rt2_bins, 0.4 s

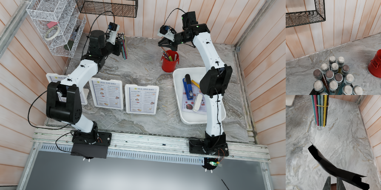R 493 -15 223, 14 81 -57, 98 -3 20, 9. L 459 196 259, 85 -41 -33, -43 -90 1, 31. Camera -188 38 921, 46 2 -89, 8 -100 2

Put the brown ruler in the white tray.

0 128 129 130 128 127 129 247 128 128 128 128 128 128 255
